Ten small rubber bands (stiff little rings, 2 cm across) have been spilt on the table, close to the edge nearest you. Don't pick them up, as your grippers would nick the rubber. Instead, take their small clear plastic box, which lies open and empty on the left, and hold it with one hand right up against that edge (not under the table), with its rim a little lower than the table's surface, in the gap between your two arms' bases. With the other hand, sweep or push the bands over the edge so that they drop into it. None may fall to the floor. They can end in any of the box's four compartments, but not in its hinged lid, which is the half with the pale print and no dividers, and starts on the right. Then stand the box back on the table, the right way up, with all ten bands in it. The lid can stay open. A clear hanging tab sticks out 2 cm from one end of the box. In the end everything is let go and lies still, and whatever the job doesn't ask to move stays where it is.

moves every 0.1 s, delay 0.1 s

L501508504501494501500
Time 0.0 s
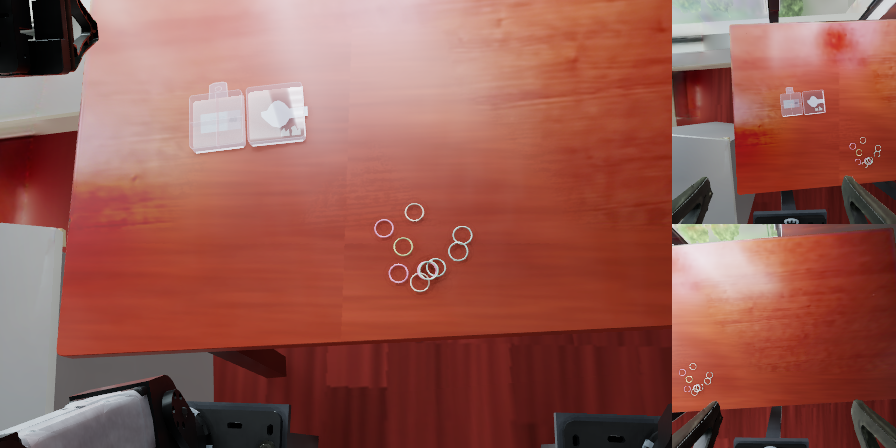C571 R565608314500589546600501497093 L431607320504589546600498495093

L503516508501487501500
L505529515503476503500
L505534521506466505500
L502537526509458506500
L498536530512452507500
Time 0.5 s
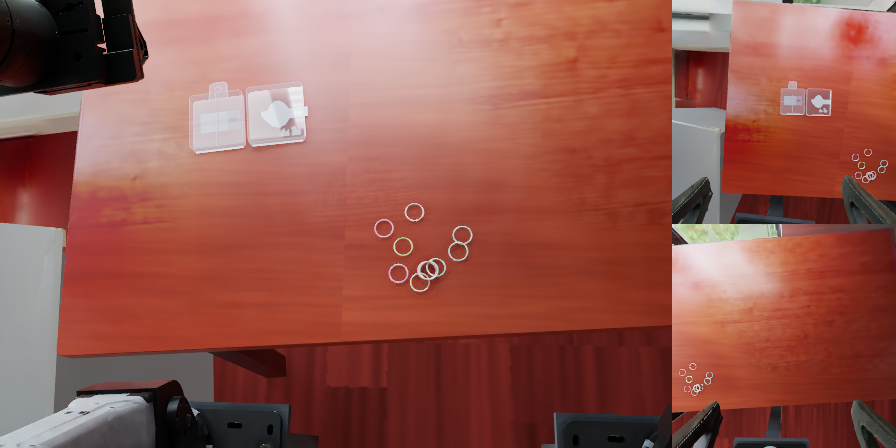C571 R565608314500589546600501497093 L436622322492591540599502516093

L495535532513449507500
L495539532513448508500
L495541529512448508500
L495542525513449508500
L495542522513449508500
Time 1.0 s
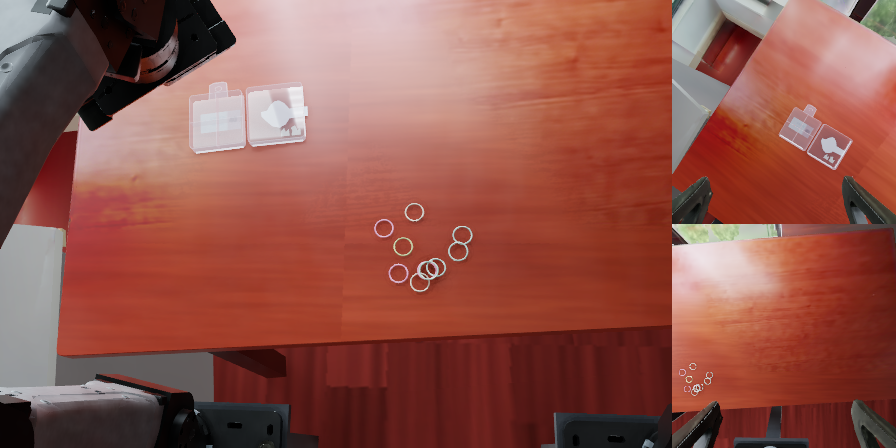C571 R565608314500589546600501497093 L440641332462587532575509565093

L495542518512450509500
L496542516512451509500
L497539515512452510500
L496534508510456509500
L495530502508461509500
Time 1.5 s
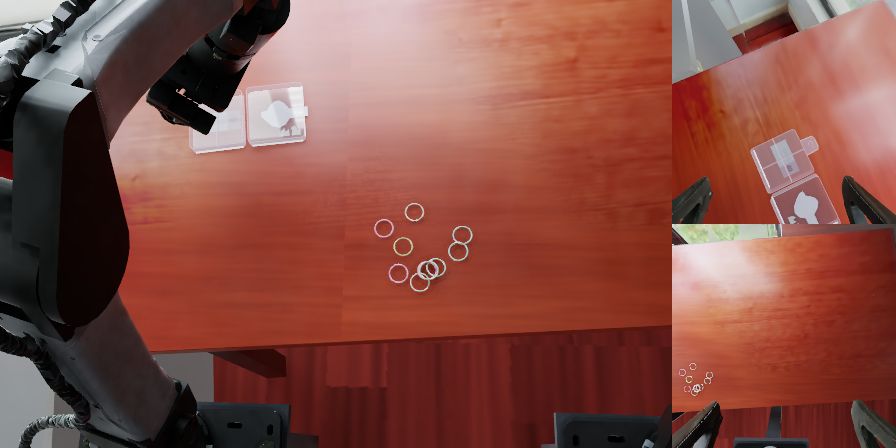C571 R565608314500589546600501497093 L442663341443581511527506596093

L494520495505470508500
L493512492503477508500
L493503491501485507500
L493498491499491506500
L493495491497496505500
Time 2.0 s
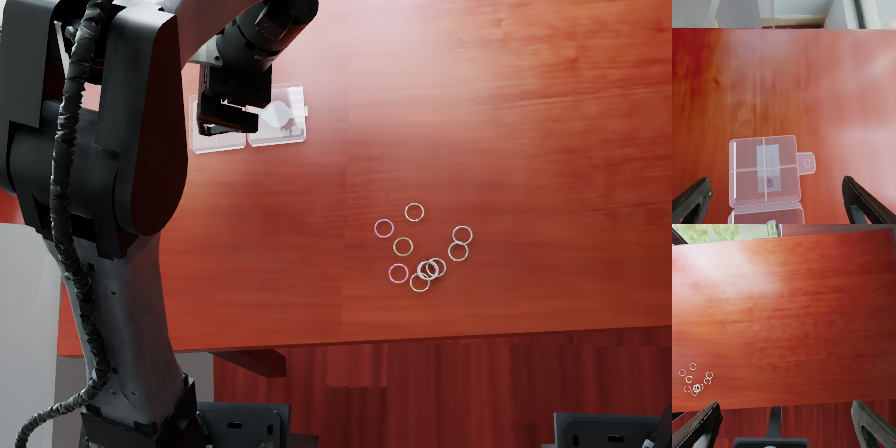C571 R565608314500589546600501497093 L442671341439579501499499600093

L493495492496498505500
L494495493496499505500
L494495493496500505500
L494496493496500504500
L495498494496500503500
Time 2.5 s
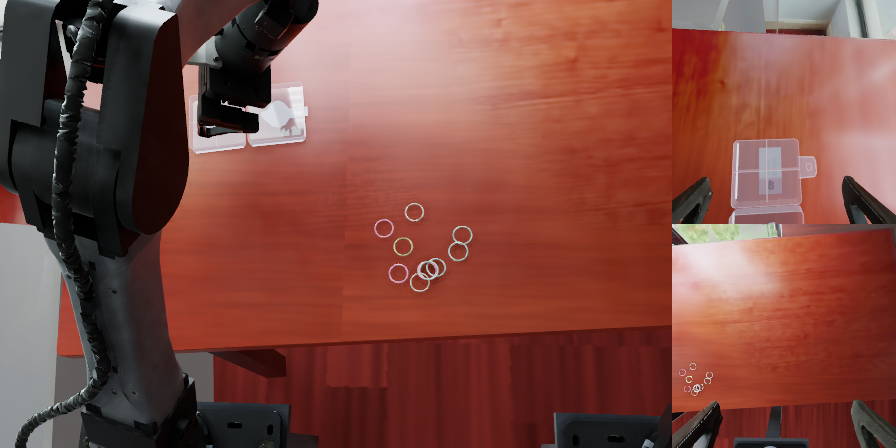C571 R565608314500589546600501497093 L441670341437578499497499600093

L497499496497500502500
L499499498
hold
hold
hold
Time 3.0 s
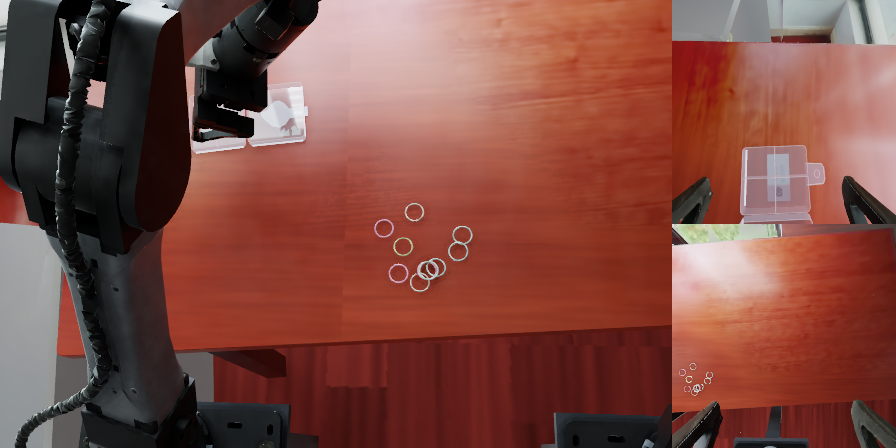C571 R565608314500589546600501497093 L440670339435576497497502600093

hold
L506509500501502500500
L511516499
L512519498501503500500
L509523498
L504522499
L501519500
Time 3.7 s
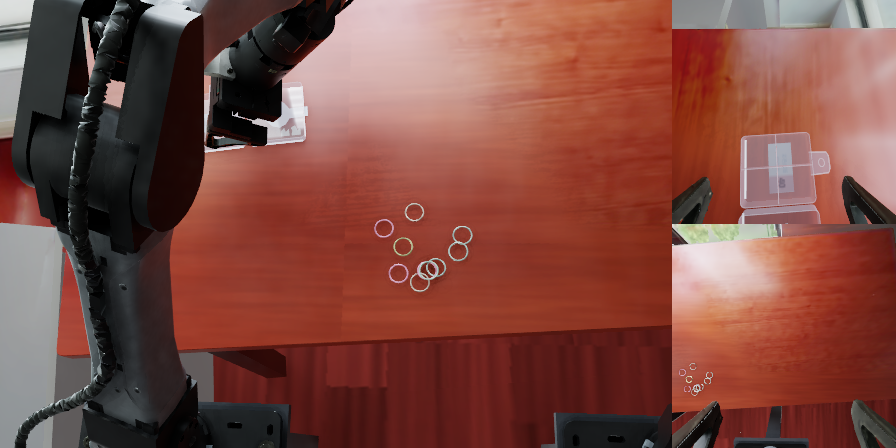C571 R565608314500589546600501497093 L444674339435576499501502600093

L501517500
L500515499
L500515499
L500516499
L500515499500500499495
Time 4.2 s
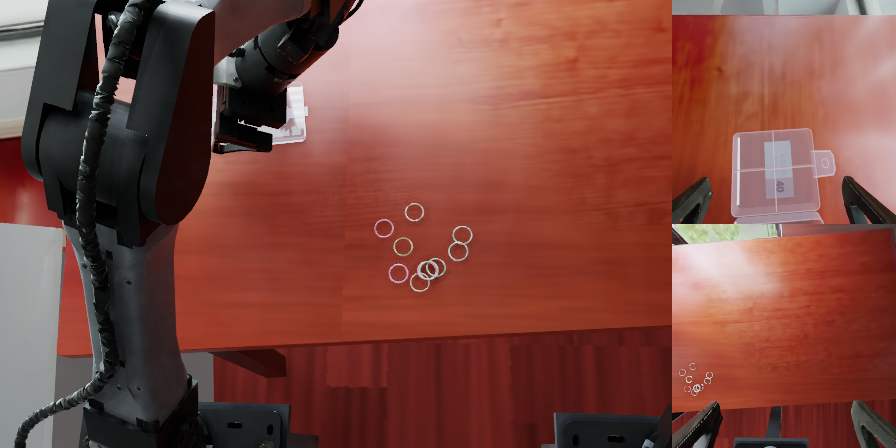C571 R565608314500589546600501497093 L444678339435576499501501600093

L500514499500500499495
L500511498500500499492
L500509498500500500492
L500508497499500500493
L500507497
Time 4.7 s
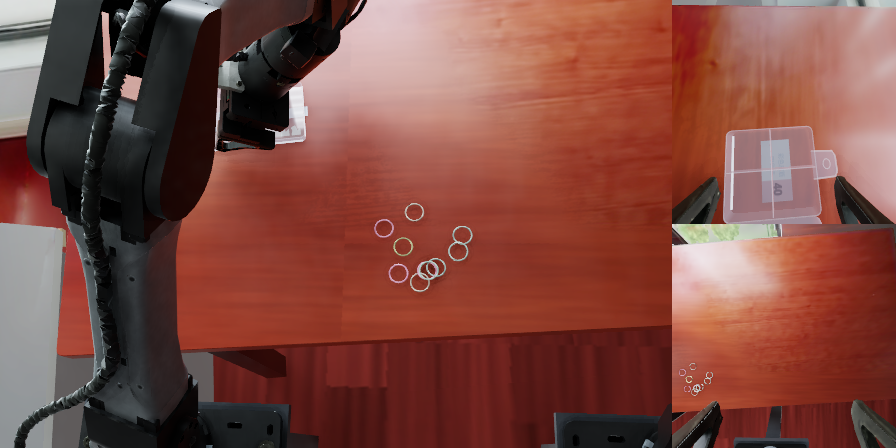C571 R565608314500589546600501497093 L444680339435576500500501600080

L500507497
L500506498
L499505498
L499504498500500499495
L500502499500500499495
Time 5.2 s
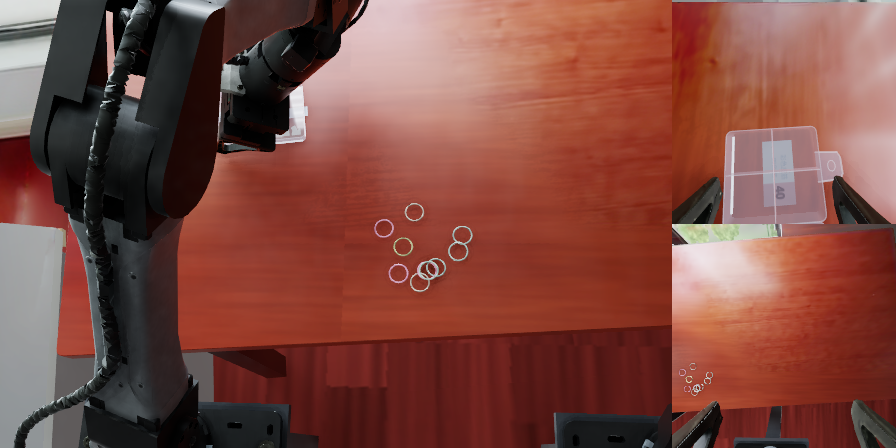C571 R565608314500589546600501497093 L443681339435576499500502600077

L501501500500500499492
L502499501501500499492
L501499501500500499492
L501499501500500499492
L501499500500500499492
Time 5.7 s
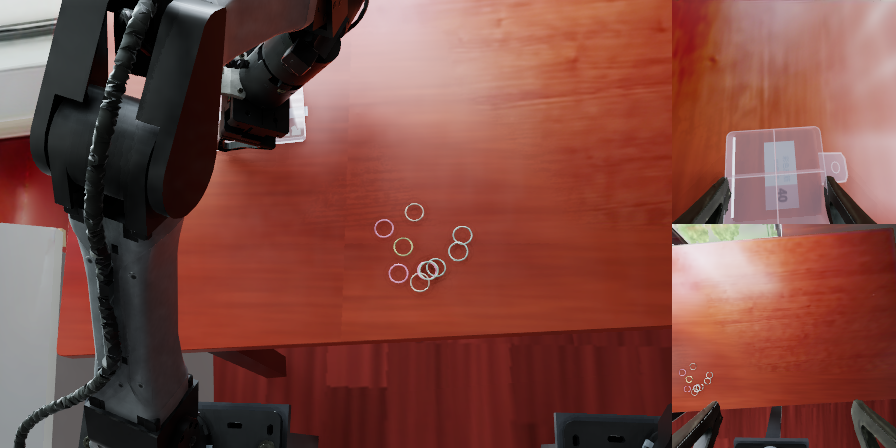C571 R565608314500589546600501497093 L443682339435576499500502600067

L502499501500500499495
L501499500500500499495
L501499501500500499506
hold
hold
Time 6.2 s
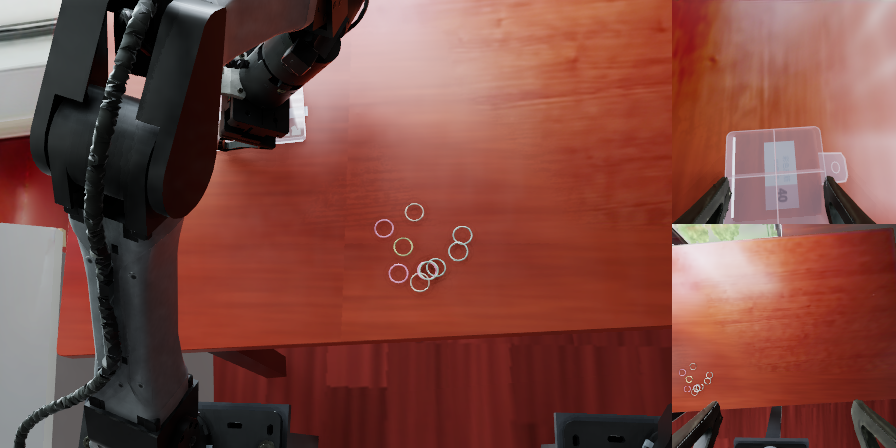C571 R565608314500589546600501497093 L443682339435576499500502600067

hold
hold
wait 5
L500492500
L500485500
R493506502502494502500 L508480490501507501500
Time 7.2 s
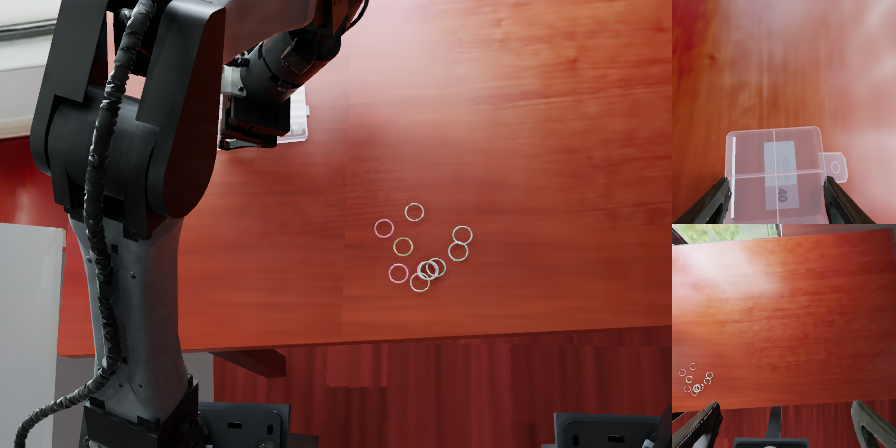C571 R565608314500589546600501497093 L444681339436577499500502600067

R486513504503488503500 L516476479501514501500
R473523508507478506500 L530475460501525502500
R463526512512469508500 L543478452502533502500
R456527515516463511500 L549484448502537502500
R452525519518459512500 L549489449503538502500
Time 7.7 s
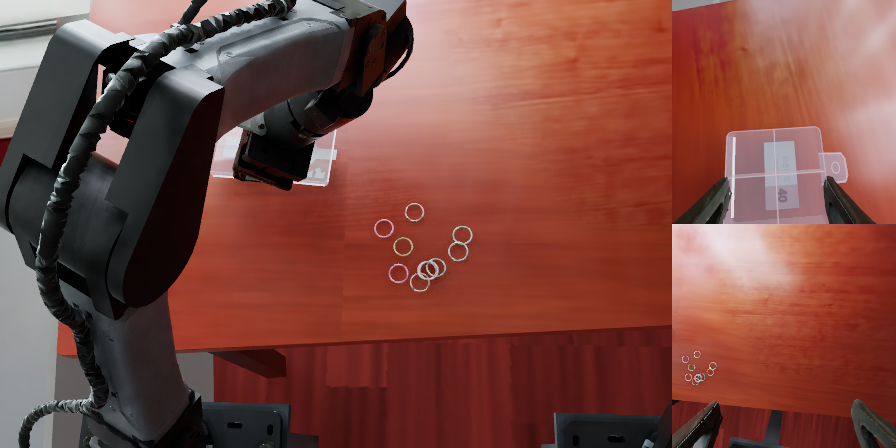C571 R558621315484588544598509518093 L457674321440578517532504595067

R449523521520457512500 L547493451504537501500
R448523520521457512500 L546495450505537501500
R448524518521456513500 L547497450505536501500
R449526516520457514500 L548498449505536501500
R449528515519457514500 L547501449505535500500
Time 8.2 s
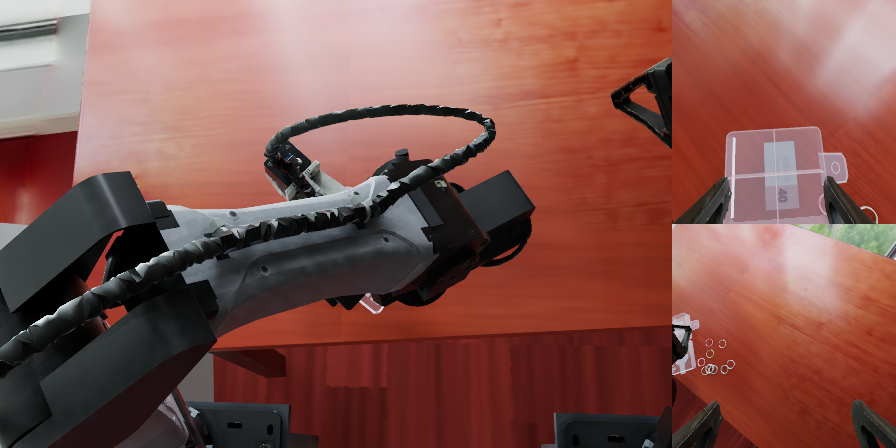C571 R541636320450577541576516563093 L479673296458578546577504563067

R449528511519457515500 L546502449505534500500
R449527509520457515500 L546504449505533499500
R450528506519457516500 L548505449505533498500
R451528502519457516500 L544509456505530499500
R452529500518458517500 L542510463504527499500
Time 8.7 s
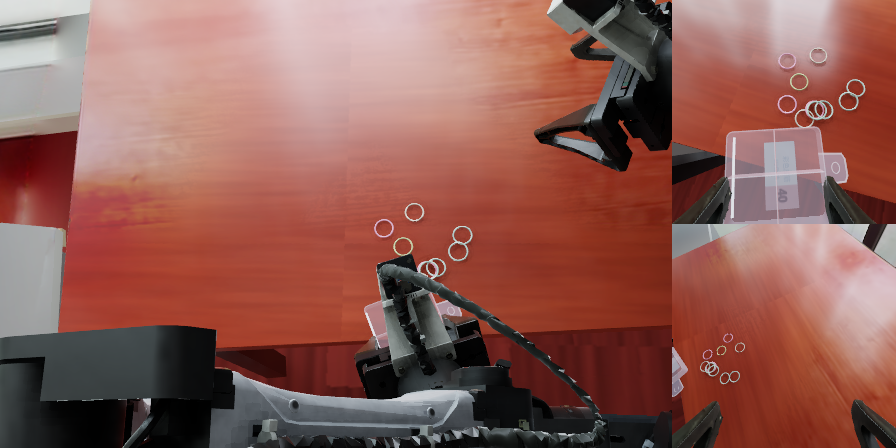C571 R524653323424563518533513594093 L497675271487579560598503518067

R453527499518459517500 L533509476505521498500
R454524500519460518500 L526507485505516498500
R456524497517464517500 L516514495505510498500
R457526491513468516500 L510522502505505499500
R463523487509475514500 L506525506505502499500
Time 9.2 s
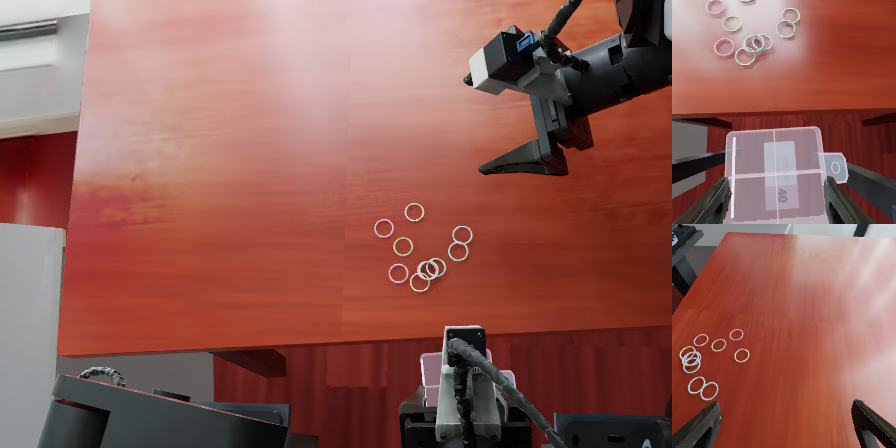C571 R508670324415552488483495598093 L506680262500579561600502498067

R467520487505481512500 L501526507505502499500
R475513490502489509500 L500518508505501499500
R481508493500495507500 L500512508505501499500
R487501497499499506500 L501506507505501499500
R492498497497500505500 L499504507505501499500
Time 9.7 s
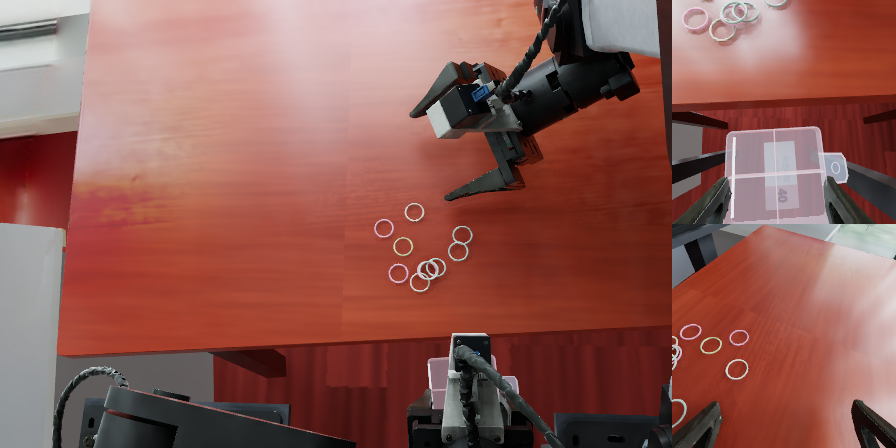C571 R499678322415548478467484593093 L506687261501579561600501497067

R495498494494500504500 L498502508505501500500
R496498492493500504500 L496502508505501500500
R496498492493500504500 L496502508506500501500
R496498492493500504500 L496502508506500501500
R497498493493500503500 L497501507505500501500
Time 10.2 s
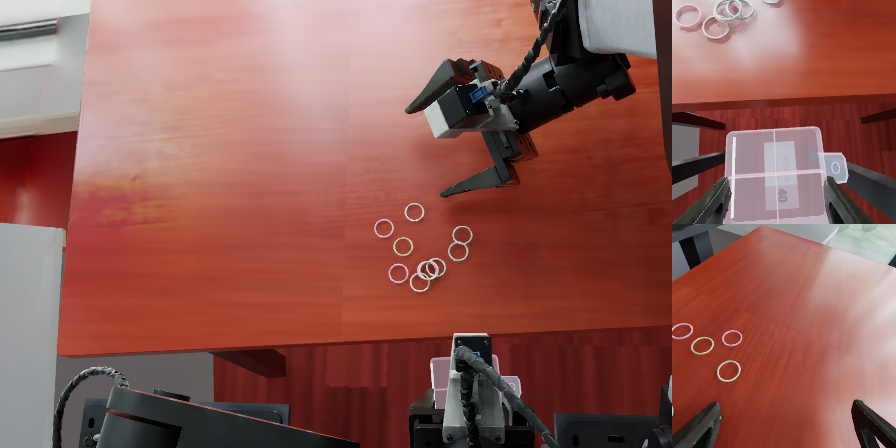C571 R498678322414546478468484593093 L506688262501578563600501496067

R497498494495500502500 L498500505503500500500
R498497496497500501500 L499499503
R499498499
hold
hold
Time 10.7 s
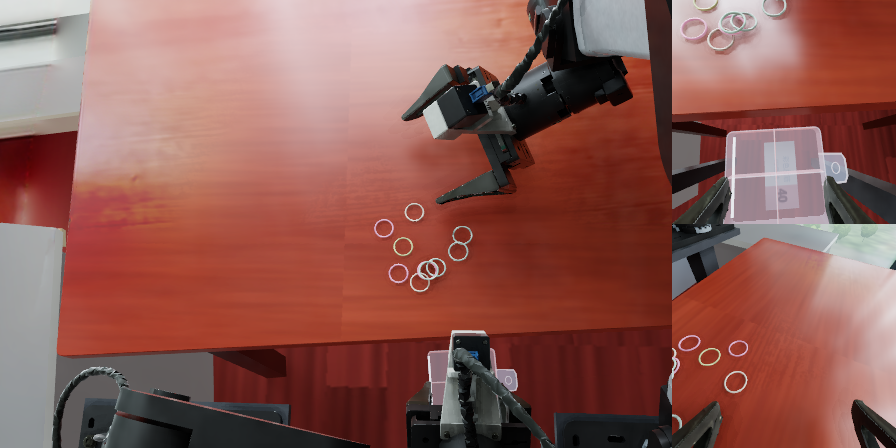C571 R498677320413543476468488594093 L506688263502576565600502496067

hold
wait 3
R502506497 L503501504
R504512493 L505502508
R503514492 L505502509
R503514493 L504502506
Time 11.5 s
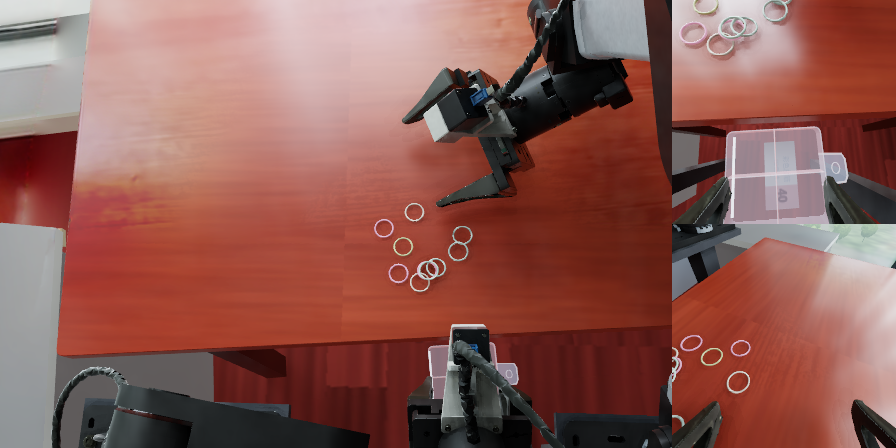C571 R498679319413543475468489594093 L507688266501576565600501498067

R502512498 L503502502
R502511499 L502501500
R502510498
R502510498
R502508498
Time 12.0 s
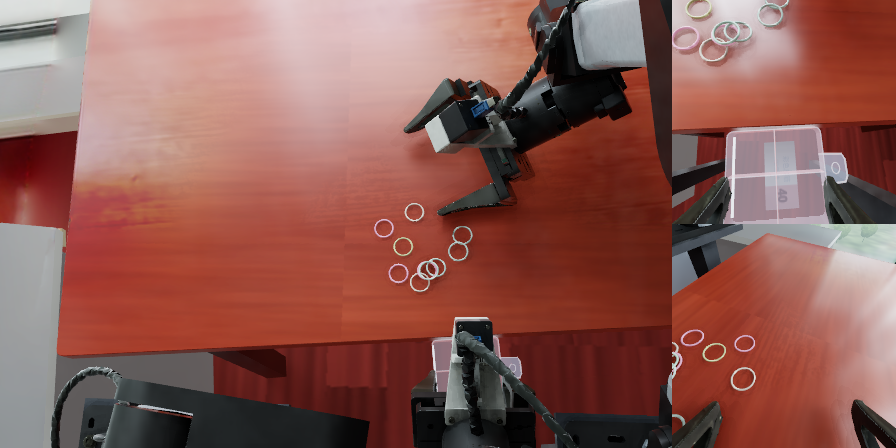C571 R498680318413543476468488594093 L507688266502576564600501497067

R502508498
R502508498
R502508498
R502508498
R502508499
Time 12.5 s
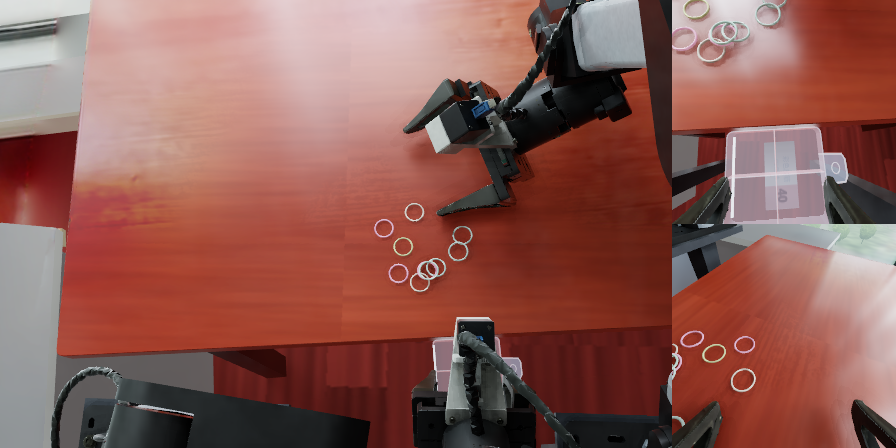C571 R498680318412542476468487594093 L507688266502576564600501496067

R503508499
R503508499
R502508499501499497500
R502508499501499496500
R502507499501499497500
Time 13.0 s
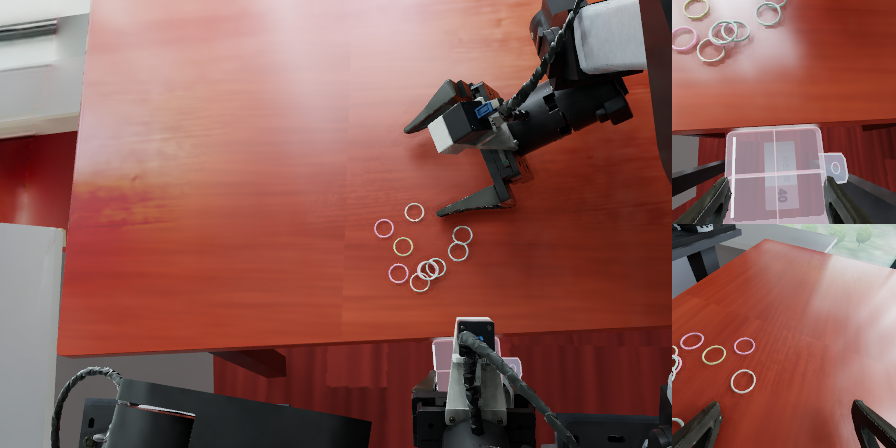C571 R498680318412540477469488594093 L507688266502576564600501496067

R502507499501499497500
R502507499502499497500
R502507499502499497500
R502507499502499497500
R502506499502499497500
R502507499502499497500
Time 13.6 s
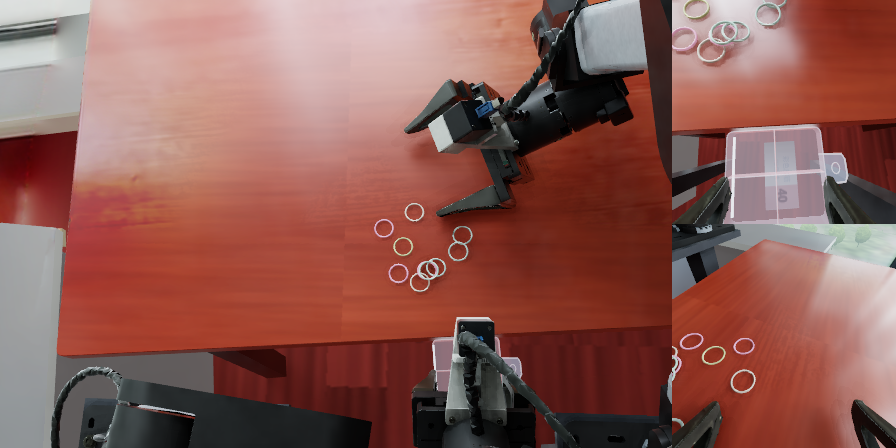C571 R498680318411540477470488595093 L507688266502576565600501496067

R502507499502499497500
R502506499502498497500
R501506499502498497500
R501506499502498497500
R502505494502498497500
R502503489502498496500
R503503477502498496500
R504504468503498496500
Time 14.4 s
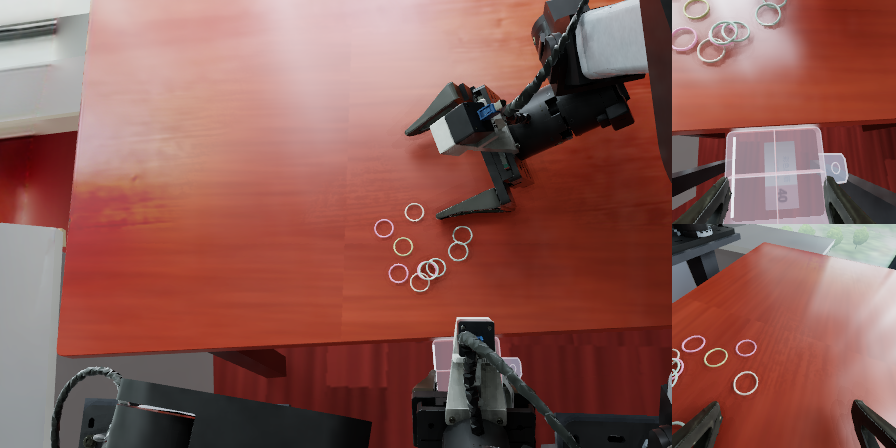C571 R498681316411538477471490595093 L507688266502576565600501496067

R504503463504497495500
R502503463505497496500
R502502465506497496500
R502502466507498496500
R502502474507498496500
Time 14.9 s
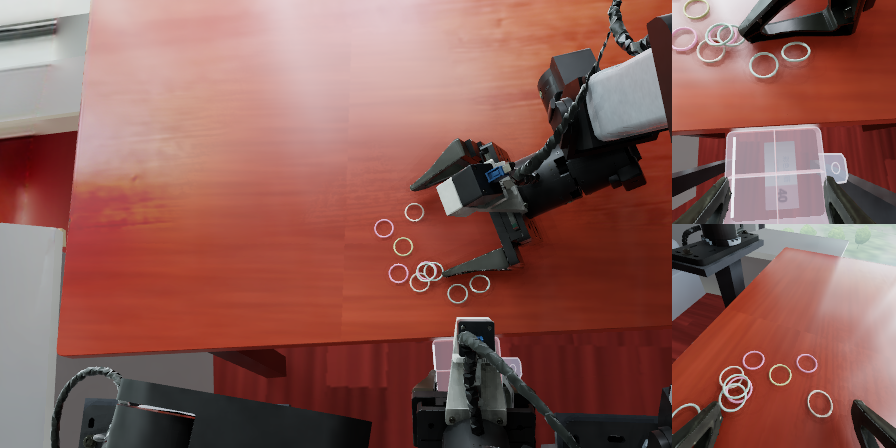C571 R499681299411538476471492595093 L507688266502576565600501496067

R501502480507498496500
R501502486506498496500
R501502485506498495500
R502503482505498495500
R502503481505498495500
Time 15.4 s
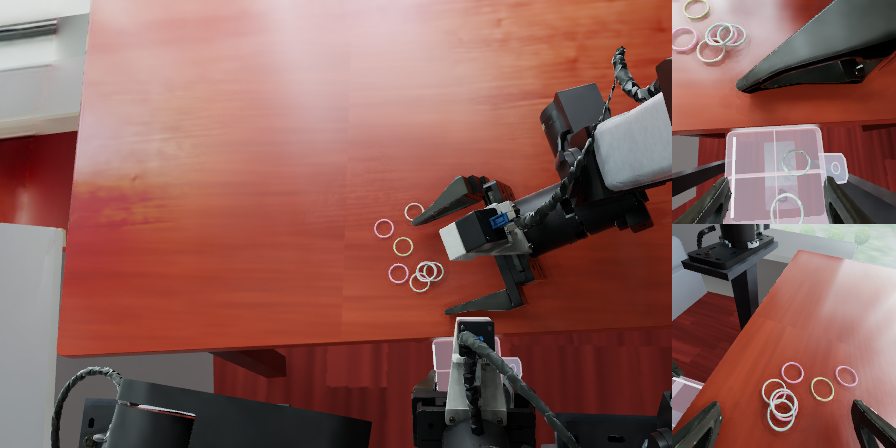C571 R498680291411539476470489595093 L507688266502576565600501496067

R502502481504499495500
R502501482504499495500
R502500488504499495500
R501497496504499496500
R499490509505499498500
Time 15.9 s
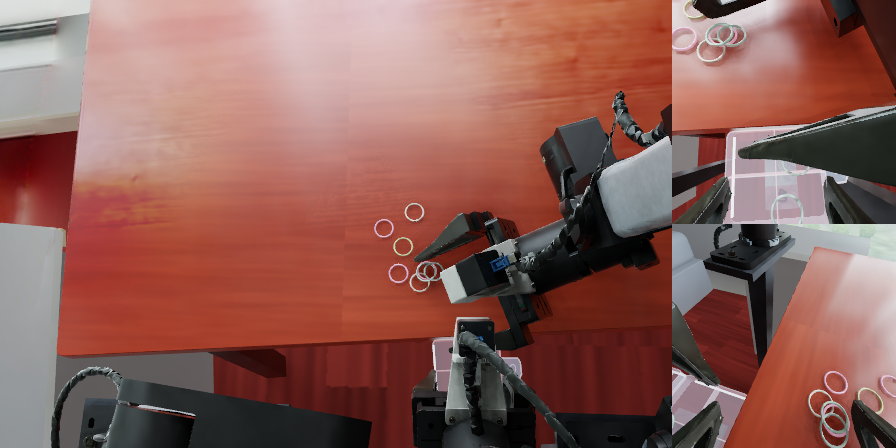C571 R499682283413542475469491595093 L507688266502576565600501496067

R498485516505499499500
R497479529505500500500
R495472541505500502500
R493469549505500504500
R494471551503500504500
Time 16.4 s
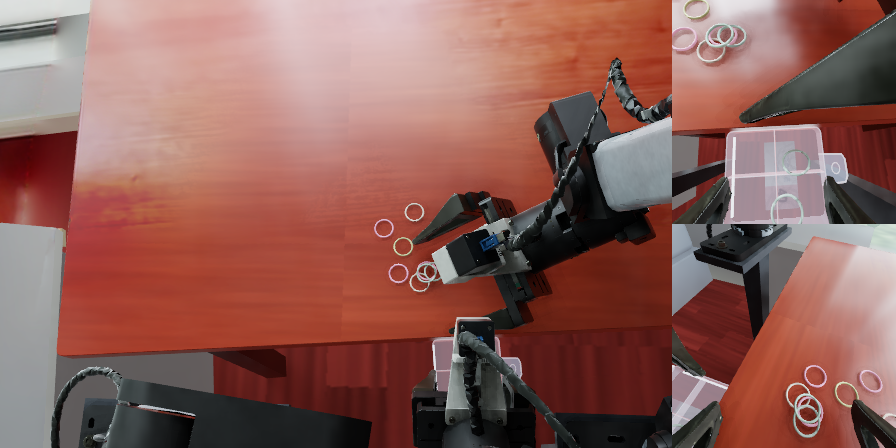C571 R499679293415547477467487593093 L507688266502576565600501496067

R494474548498500504500
R492475548495500504500
R488477552495500504500
R485478553495500504500
R482483546495501504500
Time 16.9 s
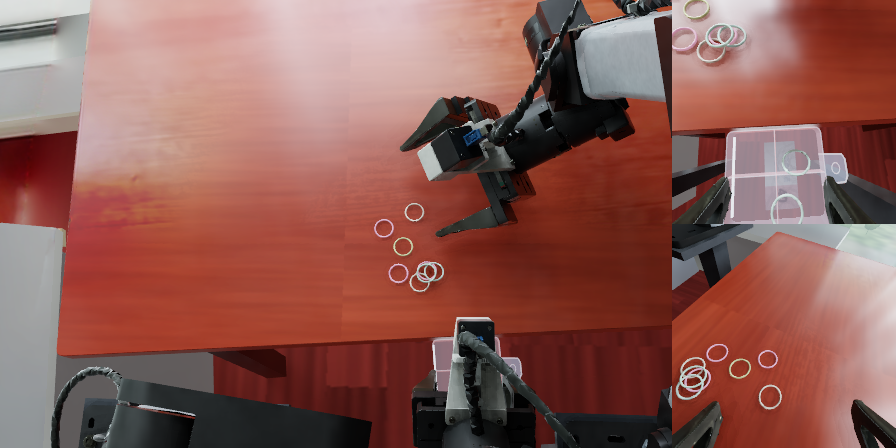C571 R496677317415548477466485593093 L507688266502576565600501496067

R479487540495501504500
R477492525494501504500
R475495515494501504500
R480490505495501504500
R486485505497501504500
